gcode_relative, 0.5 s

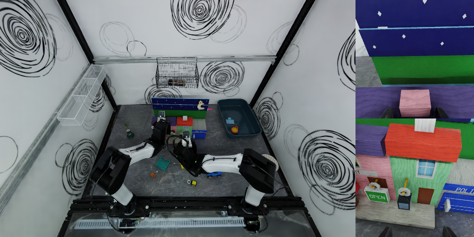R 319 5 143, 93 4 -37, 7 -100 5, 49. L 435 141 187, 96 -3 -28, -4 -100 -2, 40. Camera -128 55 890, 64 0 -77, -1 -100 0

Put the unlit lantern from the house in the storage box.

T1 G91 G1 X18.7 Y19.4 Z-55.6 A-1.2 B-1.6 C-0.8 S49.3
T2 G91 G1 X-54.2 Y21.9 Z25.7 A0.8 B2.9 C-4.8 S41.5
